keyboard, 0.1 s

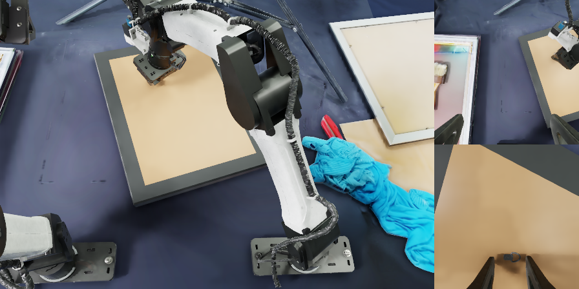R -91 685 542, -19 97 18, 71 1 71, 35. L -291 402 387, -2 87 49, 100 0 5, 94. Camera 721, 7 88 47, 100 -8 0

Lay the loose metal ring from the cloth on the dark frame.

-
